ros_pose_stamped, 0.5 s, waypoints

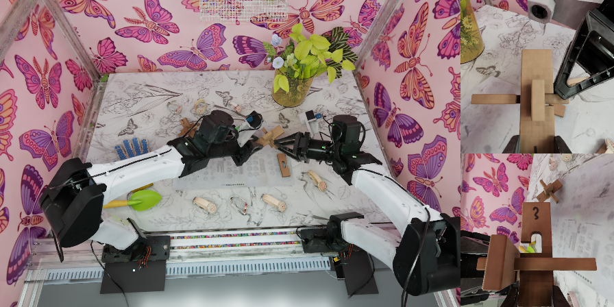R 250 -138 179, 37 88 -31, 16 -39 -91, 27. L 251 -70 191, 34 -81 -47, -91 -41 5, 27. Camera -130 30 825, 48 -3 -88, -4 -100 1
right_pose: {position: {x: 0.2496, y: -0.1379, z: 0.1793}, orientation: {x: -0.808, y: 0.038, z: -0.202, w: 0.553}}
right_gripper: {position: 0.0272}
left_pose: {position: {x: 0.2507, y: -0.0704, z: 0.1910}, orientation: {x: 0.727, y: -0.456, z: 0.419, w: 0.296}}
left_gripper: {position: 0.0273}

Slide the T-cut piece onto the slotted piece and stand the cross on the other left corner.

right_pose: {position: {x: 0.2503, y: -0.1389, z: 0.1793}, orientation: {x: -0.809, y: 0.044, z: -0.203, w: 0.550}}
right_gripper: {position: 0.0153}
left_pose: {position: {x: 0.2513, y: -0.0709, z: 0.1924}, orientation: {x: 0.726, y: -0.456, z: 0.422, w: 0.296}}
left_gripper: {position: 0.0147}
